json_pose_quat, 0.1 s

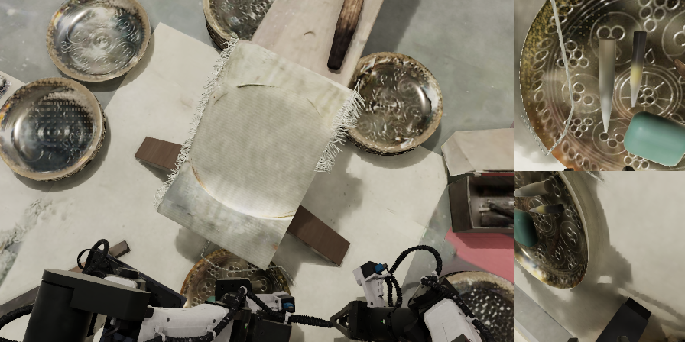R 141 -193 135, -34 51 -79, 17 -79 -59, 22. L 89 14 124, 18 8 -98, -85 -49 -20, 27. Camera 155 2 1039, 20 10 -98, 47 -88 0
{"right": {"position": [0.141, -0.193, 0.135], "rotation": [0.293, -0.937, -0.134, 0.139], "gripper": 0.022}, "left": {"position": [0.089, 0.014, 0.124], "rotation": [0.082, -0.861, 0.499, -0.058], "gripper": 0.027}}

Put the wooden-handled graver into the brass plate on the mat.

{"left": {"position": [0.083, 0.023, 0.128], "rotation": [0.089, -0.862, 0.497, -0.048]}}
